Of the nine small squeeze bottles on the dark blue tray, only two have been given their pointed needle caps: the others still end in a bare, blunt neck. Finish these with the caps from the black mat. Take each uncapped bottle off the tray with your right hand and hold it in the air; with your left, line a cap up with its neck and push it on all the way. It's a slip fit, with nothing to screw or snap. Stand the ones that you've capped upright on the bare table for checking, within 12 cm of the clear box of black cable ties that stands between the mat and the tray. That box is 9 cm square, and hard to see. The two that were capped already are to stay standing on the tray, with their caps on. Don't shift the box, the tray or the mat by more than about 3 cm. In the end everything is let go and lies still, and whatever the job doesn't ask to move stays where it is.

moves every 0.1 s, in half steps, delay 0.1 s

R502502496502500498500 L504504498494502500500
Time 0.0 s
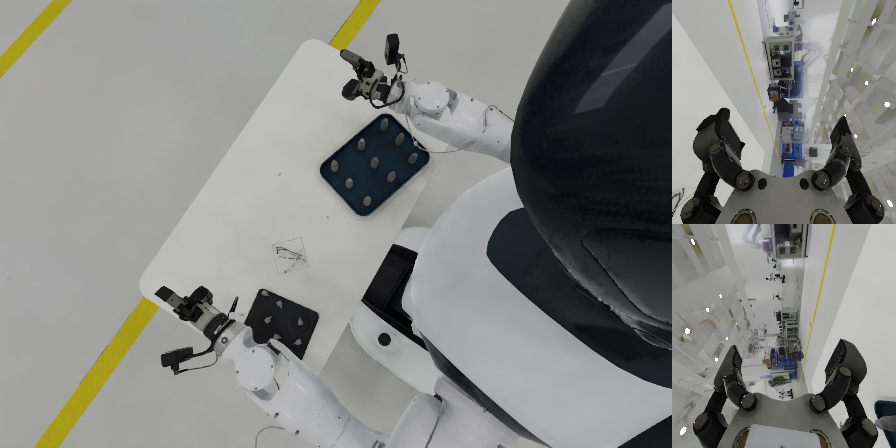C579 R501685386413509549508600495121e625667316 L413677247420507559496400507121e527661162

R505502492504500494500 L508506497490506499500
R509508483509498489500 L519512491478514500500
R514510477513496483500 L527518486466520501500
R520516467518496475500 L536524481456530505500
R525518460524494472500 L544528479450536504500
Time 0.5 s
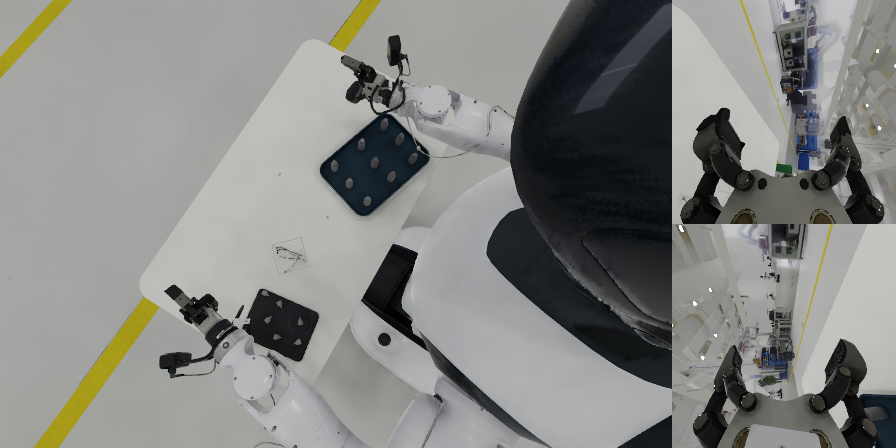C579 R505687381414516549522597507121e630665316 L420682244431524568501406534121e524652153

R530520450526492468500 L544532475447538506500
R532524446527490464500 L546530477449540508500
R532522444529488464500 L544532475451542510500
R532522446529486464500 L544530477451544512500
R532522446527486466500 L542530477453546513500
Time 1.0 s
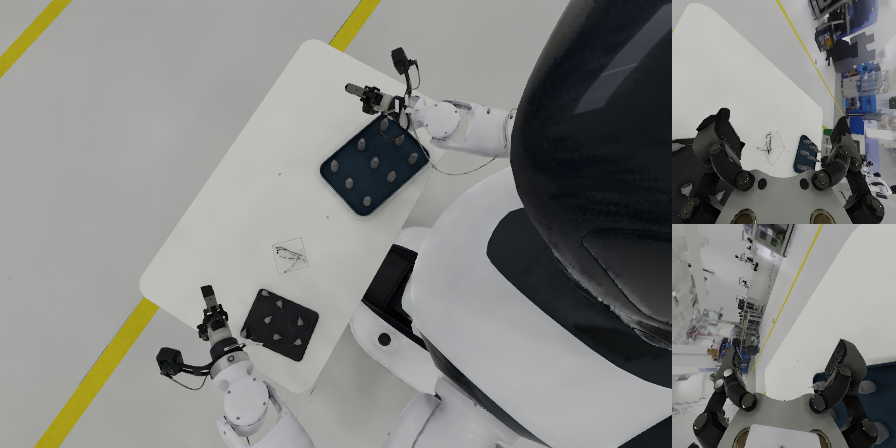C579 R512692370417529548547583531121e639658319 L430689239452549573524427564121e515636141

R532520446527484466500 L542528479457548513500
R532522444527482464500 L540530477459548513500
R532522444527482464500 L542532477459548515500
R532522444527480466500 L542532477459550515500
R530522444527478466500 L544530479461552513500
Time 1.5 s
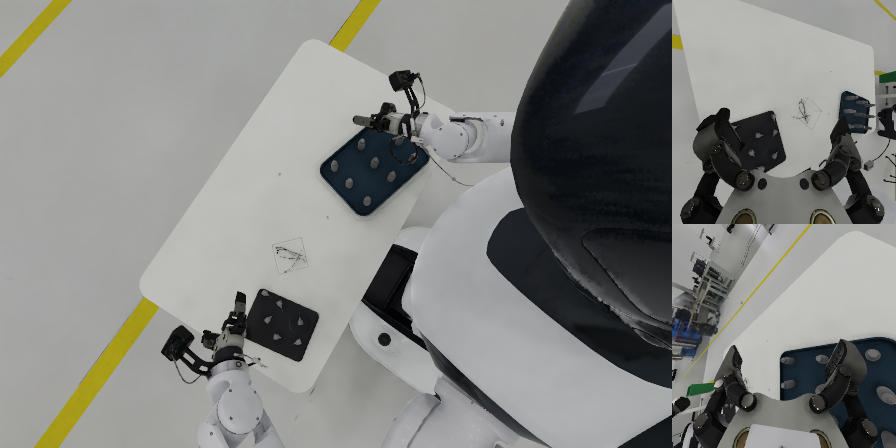C579 R520697358422543545562554556121e646650326 L441697234476571566561458567121e504621137

R532522444525478466500 L540528479463552515500
R530520444522478468500 L538526479465554515500
R530520448522476470500 L540526481467554514500
R528520450520476471500 L535524483469554514500
R523516458518480475500 L535522485471552512500
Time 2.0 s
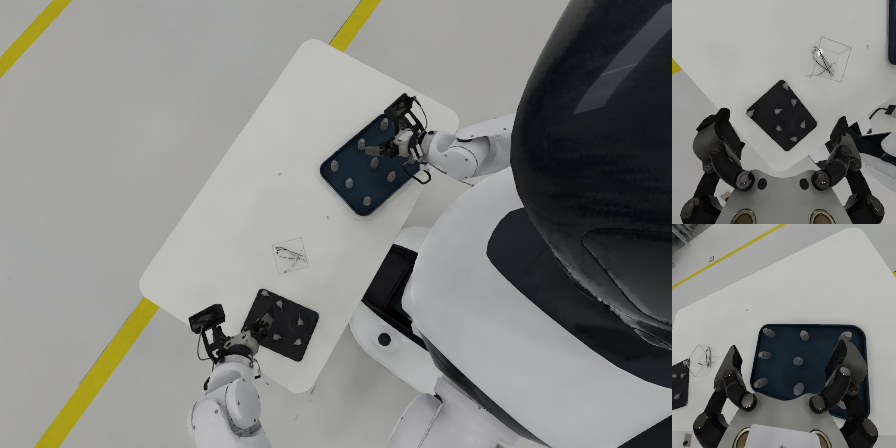C579 R528703346428555542561522576121e647642335 L451705227494588548591486538121e496614139

R521512463516482477500 L533520488475550512500
R516510469513484481500e495494512 L529516492479542510500
R514508473511484485500e500498502 L525514494483536509500
R514508479507490488500 L520512495488530505500
R511508481507492490500 L516510495490524503500
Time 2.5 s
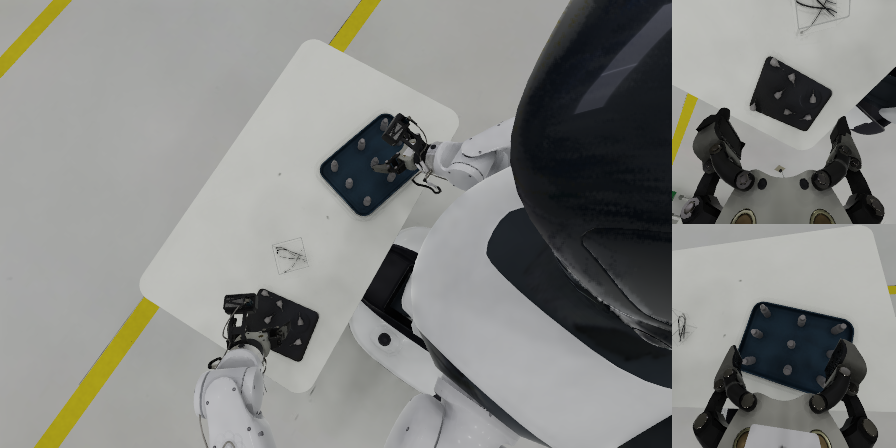C579 R533706339432562539552503585121e646640340 L458709224501595531600498504121e494619141

R505504486505494492500 L510506499494516504500
R503502492502496496500e507506484 L506504500496510502500
Re511506481 L504502500
R504502498
hold
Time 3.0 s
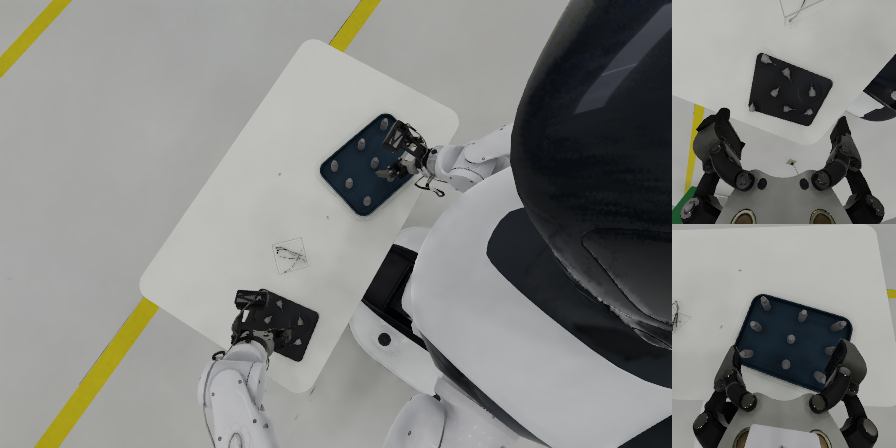C579 R533706337433563539549500587121e646640339 L459710224502596528600499496121e494621142

hold
hold
hold
R502502498500498500460 L500502498498506502460
R506504496500498500460 L500504498498510502460
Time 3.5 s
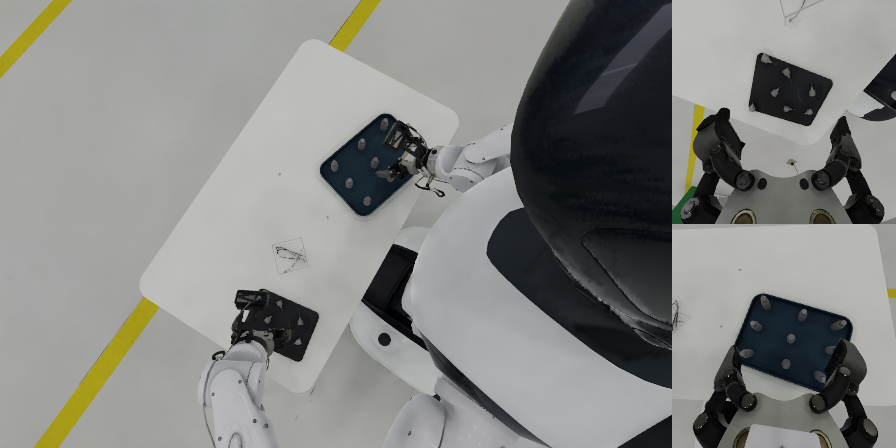C579 R533706337432563538549500587109e647640338 L459710223502596527600500494109e494621143

R514512495502494500460 L502508494496524500460
R521518493502492502460e526488476 L503510490492534501460
R533528492502490502463e532480472 L501514488490546503460
R541534489502490502477 L503518488490556503462
R547542485502486502492 L501518488490558505477
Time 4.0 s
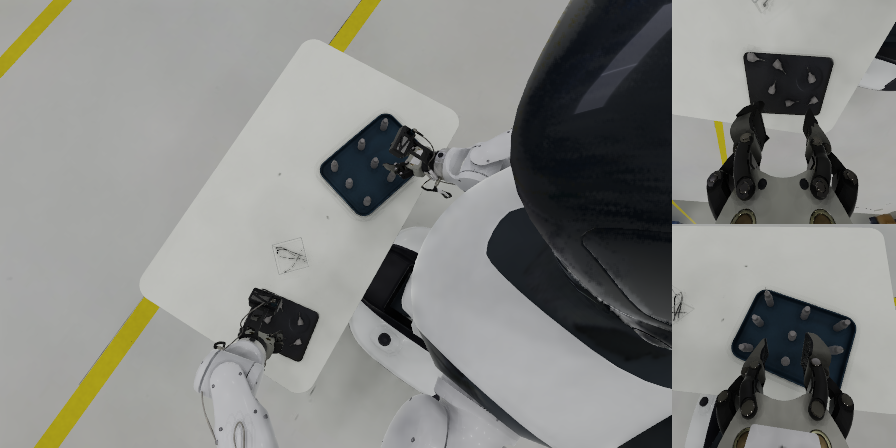C579 R538710334427560534542500591042e651636336 L460714220509598517591499458036e491623145

R549544486502482502500 L501518488489558507490e460472519
R551544488502484502500 L503518488491558509500e438432522
R547540489502484502500 L498518474487564511500
R541534489502486502500 L498518472489566513500e450438524
R537530493502488502500 L498518474489570513500e462452523
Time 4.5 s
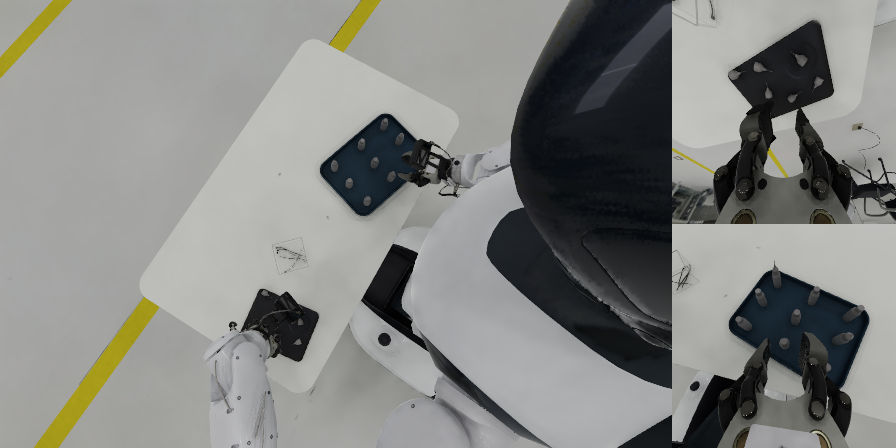C579 R548719331420555523528500596041e654630336 L461719217506600505558500419027e483617150

R531526492502490502500 L500518476491568513500
R527524492502492500500 L503520480493564514500
R521518492500494500500 L509524487497558510500
R517516493500494500500 L511526489499552508500
R512512495 L507530488499544508500
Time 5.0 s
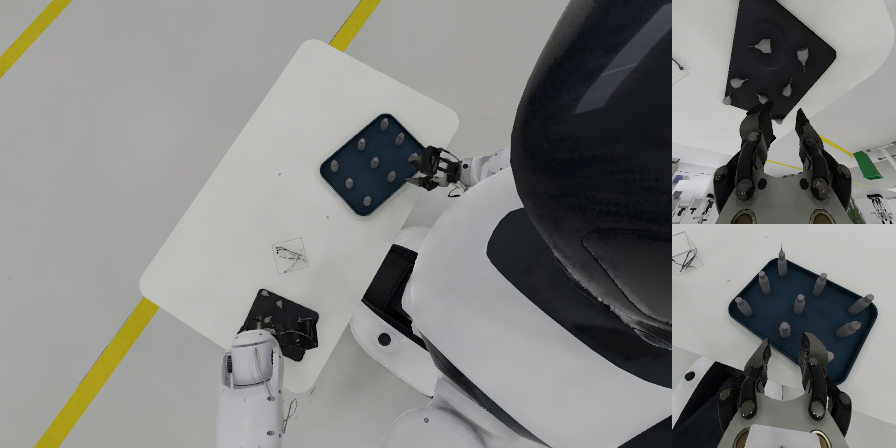C579 R553723329418554518521500598041e654629336 L461724212495600500506500400027e479613153

R510508499 L509534489499538508500
R504504498 L507540492500524504500
R504502498 L506544494500512500500
L504536498
L504524496
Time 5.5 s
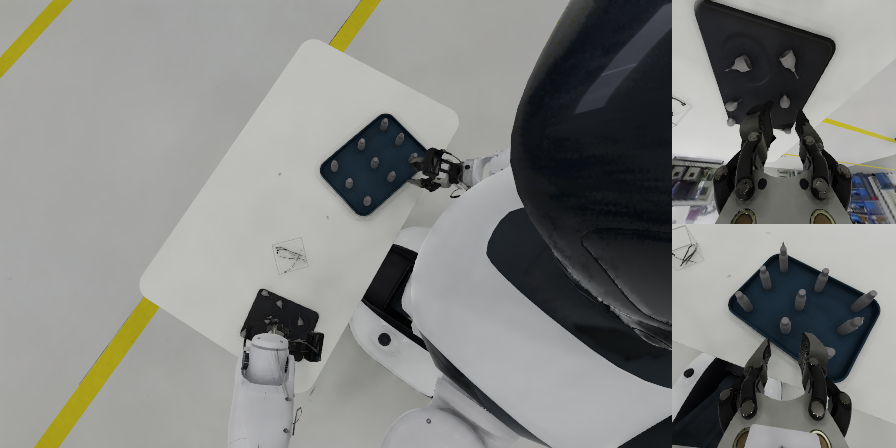C579 R554724329418554518521499598041e654629336 L462734211491600501486500401027e478614154

L502510500
L504504498e493496508
Le493494508
hold
hold
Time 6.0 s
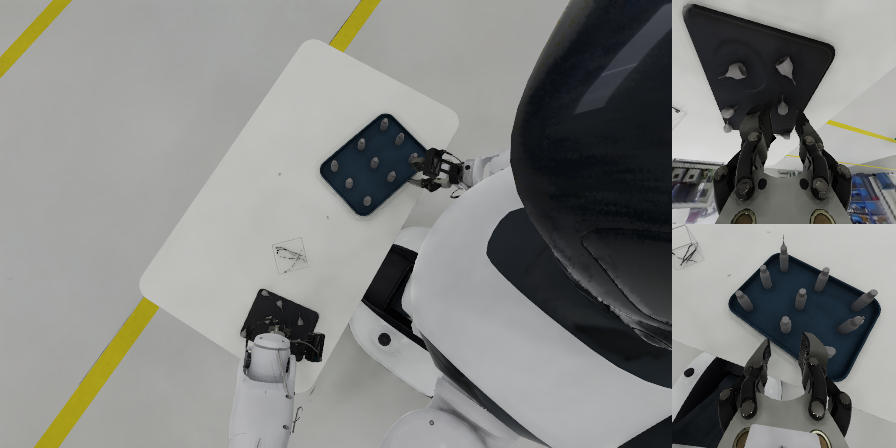C579 R554724329418554518521500598041e654629336 L462735210491600501486499401027e477615156

hold
hold
hold
R494508502500498502500 L502504502
R488516503 L502506502
R475530506 L502514502
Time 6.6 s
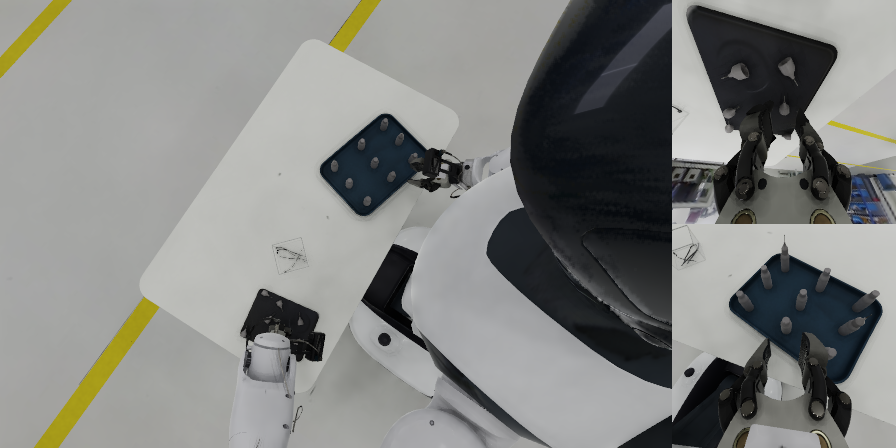C579 R553726329417553517519500598041e653632335 L462736211491600501486500401027e476615157

R469536506 L504520500498502500500
R475526506 L504516500
R480522505 L500512498
R482524503 L498510498
R482522503 L498510496
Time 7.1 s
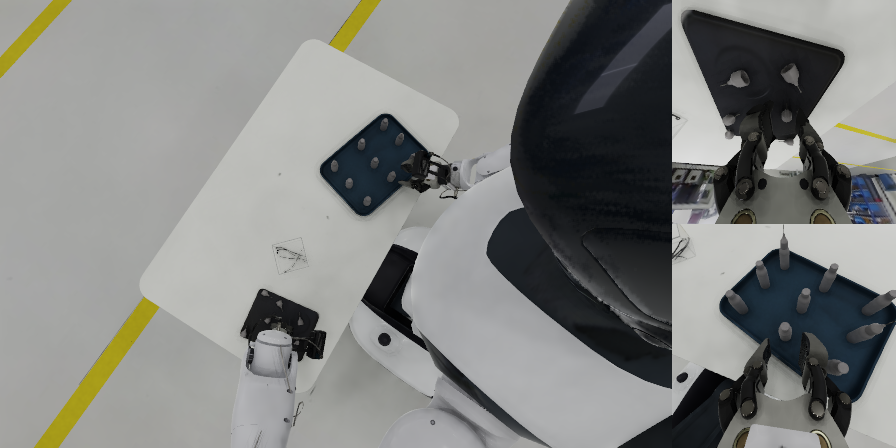C579 R547733330417553517520500598041e651639332 L463739212492600501485499401027e476617158

R486516503 L500508498
R488514501 L500508496
R490514501 L500506498
R490514499 L500506498e491496509
R490512499 L500506498e491496509
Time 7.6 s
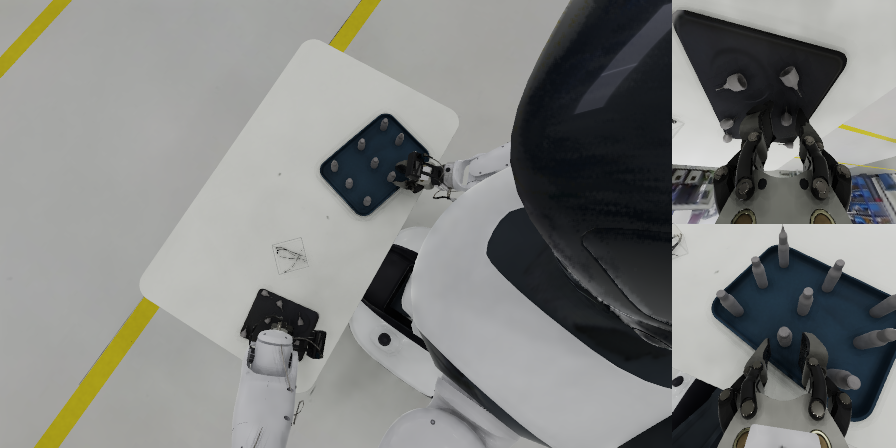C579 R545735331417553517520500598041e650642331 L463740212492600501485500401027e475618159

R492510499 L496504498
R494510502 L496504498
R496508500500500500460 L496502500500500500473
R498504498500500500460 L498502500500500500473
R498502498500500500473 L498502498500500500484
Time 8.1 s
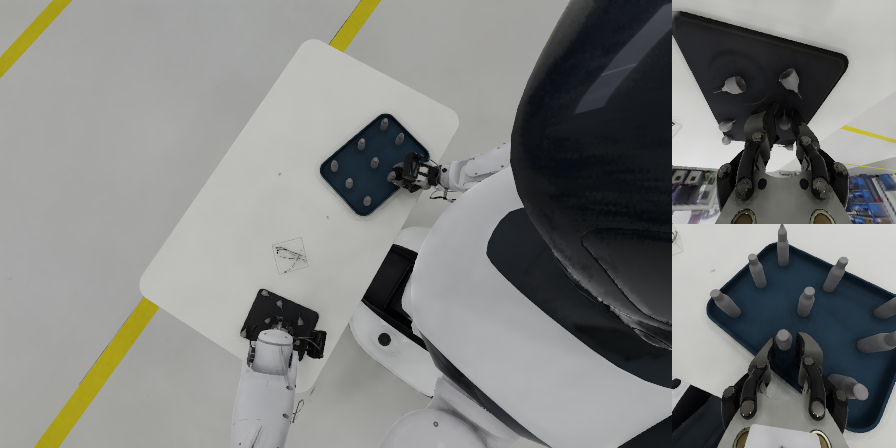C579 R544737331417553517520500598019e649644330 L463741212492600501485499401014e474617160

R500502498500500500482 L498502498500500502486
R500502498500500500482 L498500498500500502486
R500502498500500498482 L500500498500500500486
hold
hold
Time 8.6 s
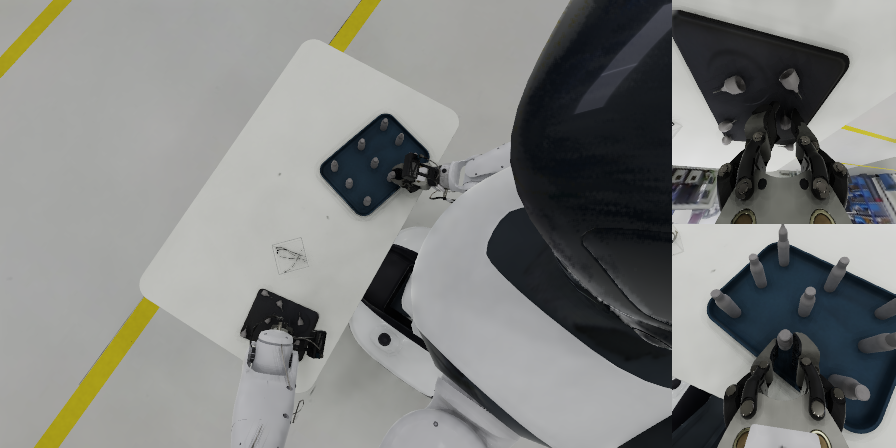C579 R543737331417553517520499598019e649644330 L463741211491600501485500401014e475617160

R500496500 L500488500
R500490500 L500478500
R500474500 L500450504500498498490
R498464502 L500428506
R484456495500496500490 L502406530501488490490
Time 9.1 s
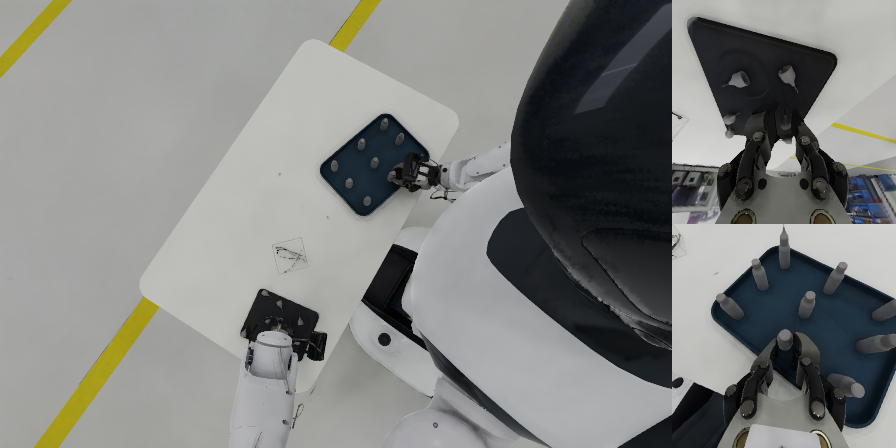C579 R543733331417553517520500598019e649643332 L463733211493600500486499401014e475613158

R473454488500492500490 L509396547499478480490
R449456478500486502490 L507402571502470472490
R434460473500482502490 L510416579504464468490
R422464468500482502490 L512434585506462466490
R416468468502480502490 L506444581505462466490
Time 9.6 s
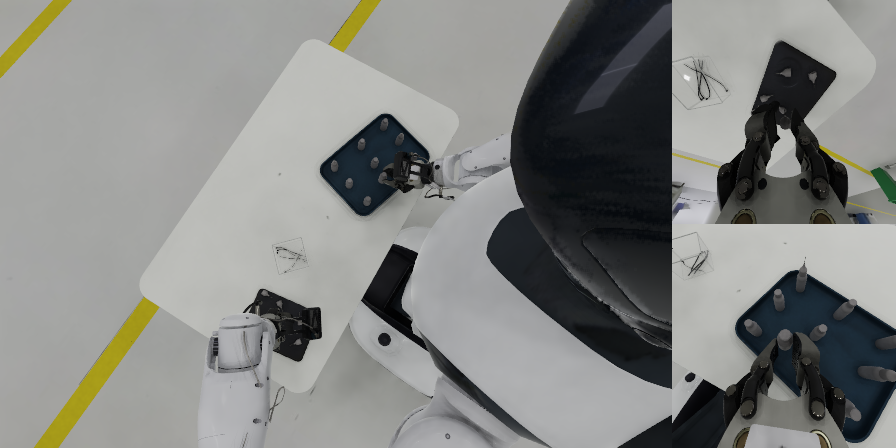C579 R532724325416555507508500600019e646643335 L469711227521598503514500401014e472606160

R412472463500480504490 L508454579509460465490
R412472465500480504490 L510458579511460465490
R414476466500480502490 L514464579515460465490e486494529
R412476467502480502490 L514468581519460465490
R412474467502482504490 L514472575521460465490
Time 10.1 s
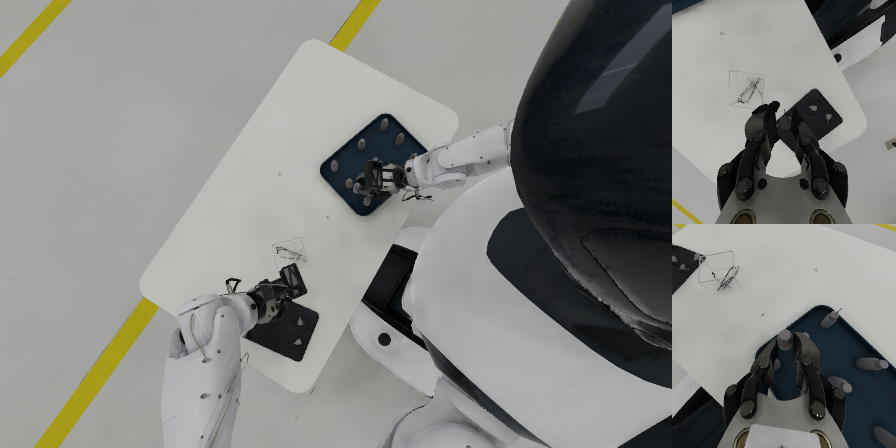C579 R512720315417555491489500599004e635653336 L474700247547584527549500413014e467603169

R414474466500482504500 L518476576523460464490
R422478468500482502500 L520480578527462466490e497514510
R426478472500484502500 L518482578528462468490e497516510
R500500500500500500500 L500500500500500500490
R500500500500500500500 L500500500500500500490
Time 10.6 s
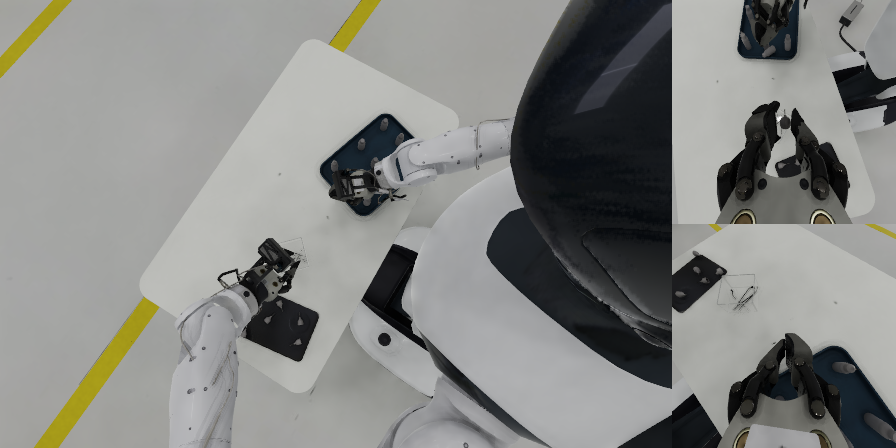C579 R497715309417553481478500598000e624660336 L478697261554566552569499428014e466606171

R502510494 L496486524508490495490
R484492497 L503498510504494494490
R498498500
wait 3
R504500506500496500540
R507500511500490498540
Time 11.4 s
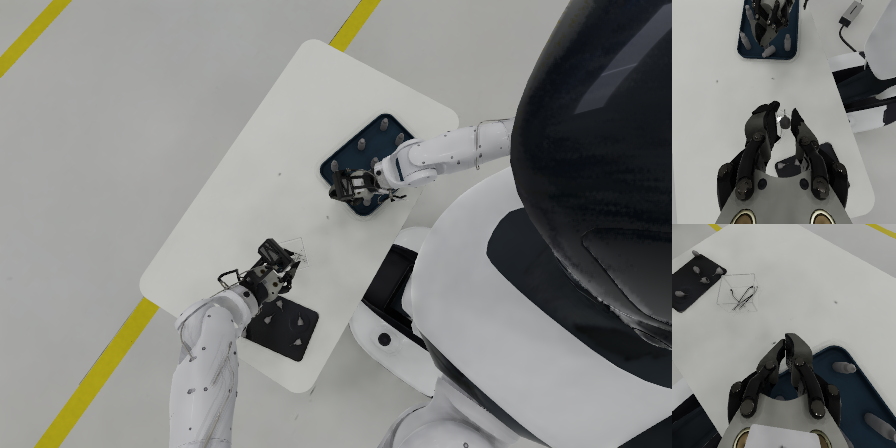C579 R498717307419554479475501597009e623659337 L477695264554563556572500431014e466606171

R514502531502480496531
R521504544504472494511
R529510564509462493500
R535510573509454491500
R536512585511452491500
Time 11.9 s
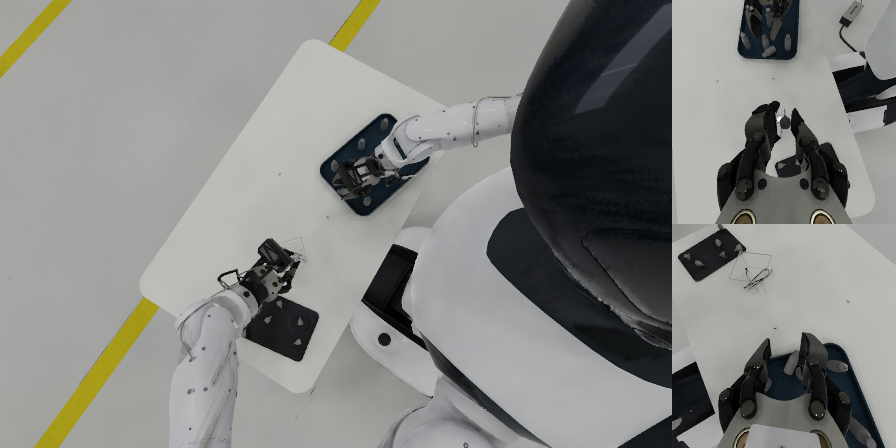C579 R505719315433559456446501584040e621653346 L477695264554563557572501431014e466606171

R536510583511450493500
R533512575511454493500
R527510568510460495500
R520508554508466497500e451468540
R515508543508470497500e444444554
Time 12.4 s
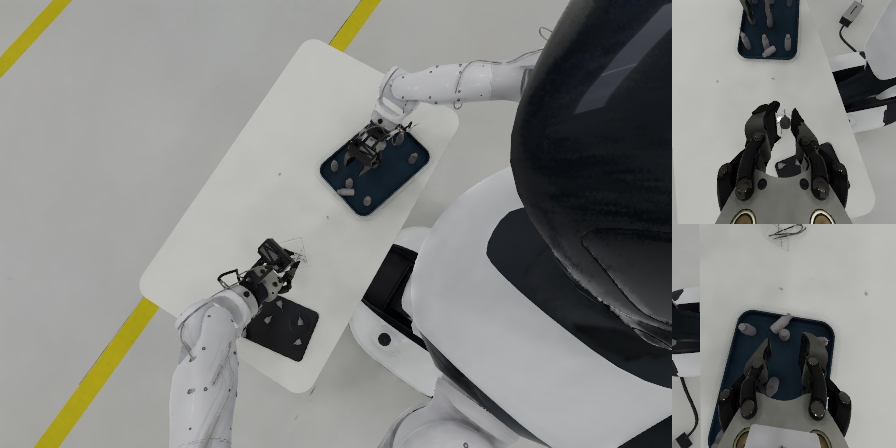C579 R514722330458566438417500556040e611647356 L477695264554563557572501431014e466606171

R515510535508474497500
R510508531508478497500
R503508512504486498500
R496506502504494500500
R496504496
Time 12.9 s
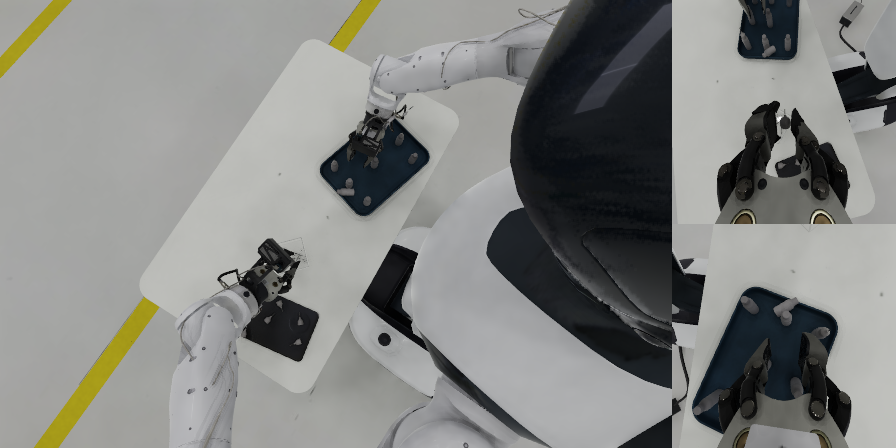C579 R516724335470570435409500542040e602639363 L477695264554563557572501431014e466606171

R498502498e491490507
Re491490507
hold
R496498504
R498498502
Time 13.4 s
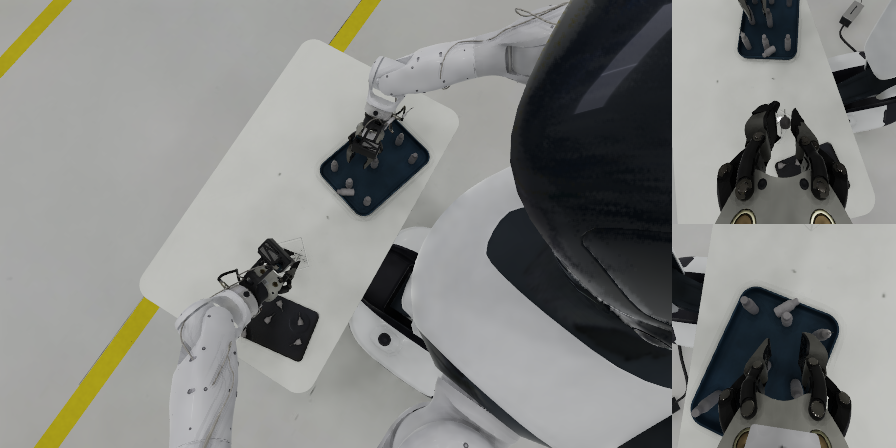C579 R516724334470570435409499542040e601638364 L477695264554563557572501431014e466606171

hold
hold
R496508494
R495514490
R490530479
R488540473e464508497
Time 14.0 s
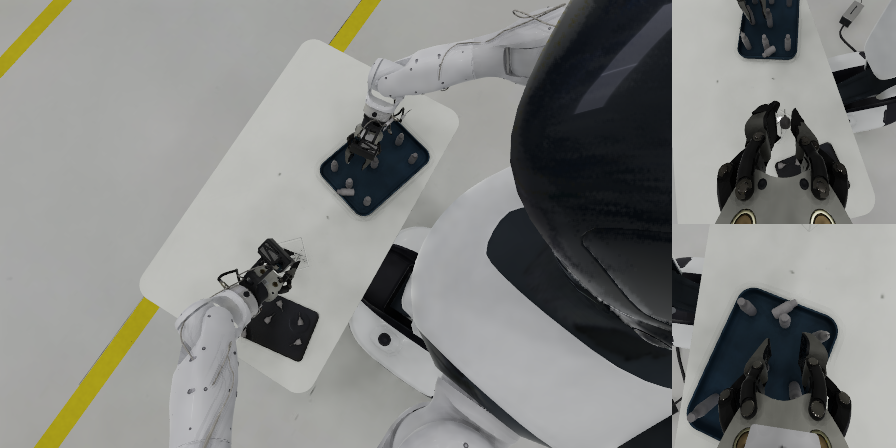C579 R515727333469570436409499542040e600639364 L477695264554563557572501431014e466606171

R492532475e466498501
R493522483
R491520487
R493520481
R497518486
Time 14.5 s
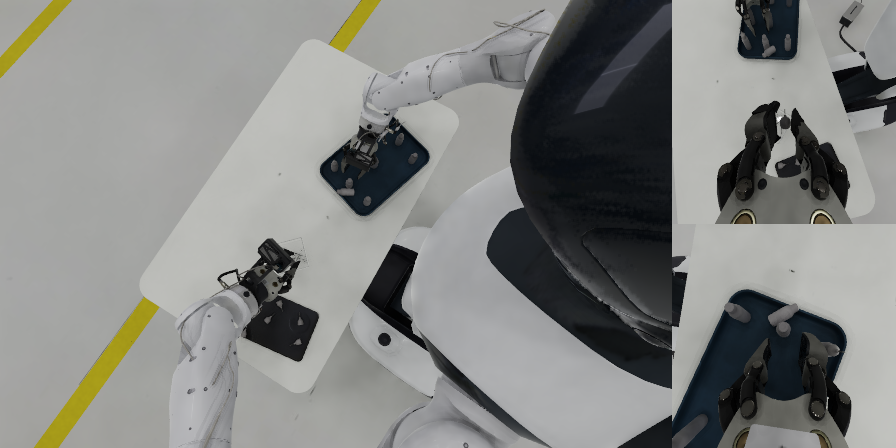C579 R512733328469570435409499542040e594640363 L477695264554563557572501431014e466606171

R497516488e478496500
R497514490e476492502
R497512492
R494510494
R497508492
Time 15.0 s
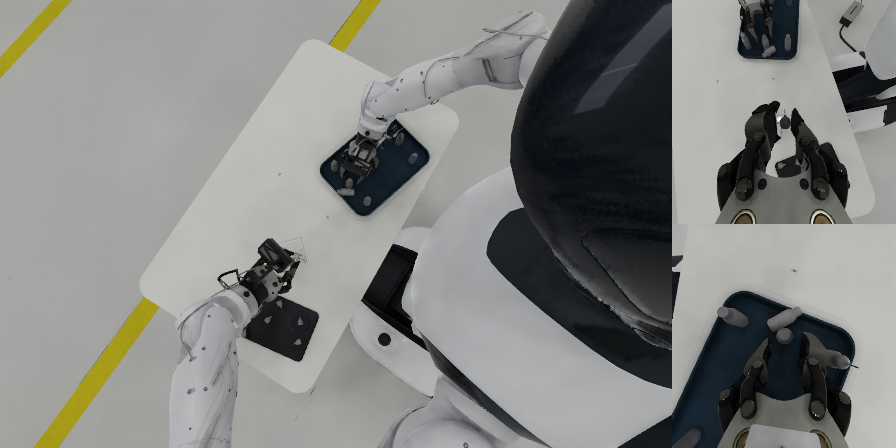C579 R512737326469570435409499542040e591640363 L477695264554563557572501431014e466606171

R499508492
R500508494498498498460e484494503
R500506496498498498460e484490505
R498500502502500500473
R498500502502500500481
